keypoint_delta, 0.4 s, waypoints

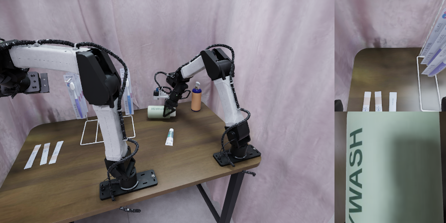R -14 526 895, -50 86 -12, 2 15 99, 70. L -490 258 613, -27 56 78, 95 2 31, 94. Camera 559, 0 50 86, 100 0 0

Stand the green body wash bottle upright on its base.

R498481502498505541496492459 L500500500
